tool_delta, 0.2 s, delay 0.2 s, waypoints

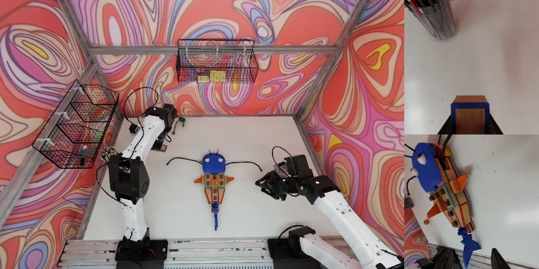R 241 731 320, -55 78 31, 67 63 -40, 40. L -232 705 505, -48 87 14, 18 -6 98, 31. Camera 891, 0 78 63, 100 0 0

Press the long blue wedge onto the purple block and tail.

R502506499497502500499 L400443416472496561469
